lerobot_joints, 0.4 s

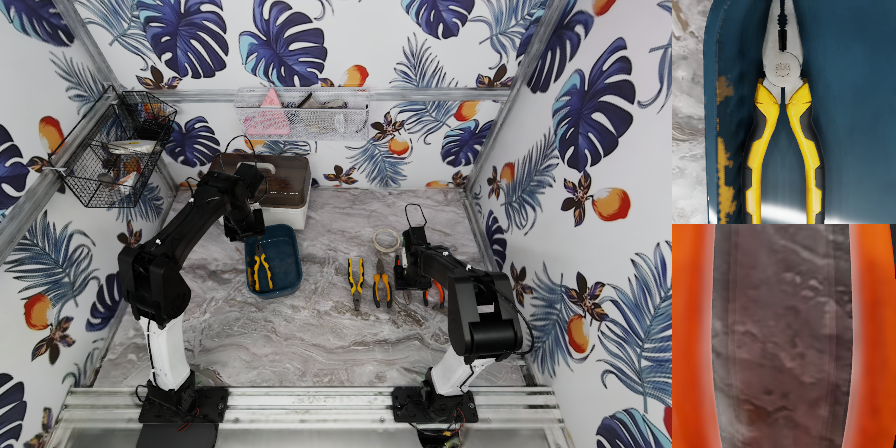R joints 6 96 53 -34 1 5, 320 -279 20, 21 2 -98, -1 -100 -2, 44. L joints -19 116 113 -79 -5 -34, 397 179 161, 15 4 -99, 26 -97 0, 38. Camera -119 -64 882, 62 0 -79, 0 -100 0
{"right_j1.pos": 5.7, "right_j2.pos": 96.0, "right_j3.pos": 53.3, "right_j4.pos": -34.4, "right_j5.pos": 0.6, "right_j6.pos": 4.8, "right_grip.pos": 47, "left_j1.pos": -19.1, "left_j2.pos": 116.1, "left_j3.pos": 112.9, "left_j4.pos": -79.3, "left_j5.pos": -4.9, "left_j6.pos": -33.7, "left_grip.pos": 41}

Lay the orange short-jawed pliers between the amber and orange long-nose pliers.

{"right_j1.pos": 5.6, "right_j2.pos": 97.3, "right_j3.pos": 53.0, "right_j4.pos": -34.9, "right_j5.pos": 1.2, "right_j6.pos": 4.2, "right_grip.pos": 0, "left_j1.pos": -19.1, "left_j2.pos": 116.1, "left_j3.pos": 112.9, "left_j4.pos": -79.3, "left_j5.pos": -4.9, "left_j6.pos": -33.7, "left_grip.pos": 41}
